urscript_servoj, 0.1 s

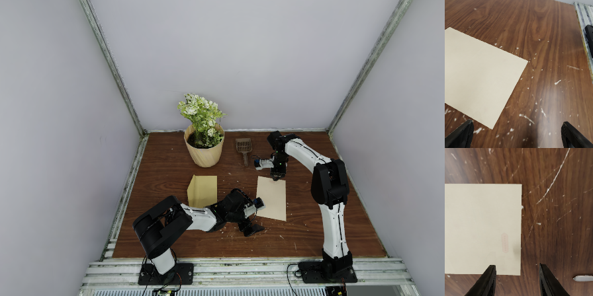R joints 17 129 109 -70 1 -61, 415 -175 43, -1 -1 -100, 98 -19 -1, 48. L joints -52 97 36 24 25 10, 194 -56 50, 11 -83 -55, -97 -20 11, 94. Camera -127 97 884, 65 -1 -76, -1 -100 0
servoj([0.3042, 2.2525, 1.8992, -1.2140, 0.0096, -1.0675]) # right
rq_move(125) # right
servoj([-0.9006, 1.6864, 0.6256, 0.4107, 0.4396, 0.1782]) # left
rq_move(0) # left

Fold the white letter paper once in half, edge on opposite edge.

servoj([0.3234, 2.2852, 1.8735, -1.1585, 0.0096, -1.0476]) # right
rq_move(126) # right
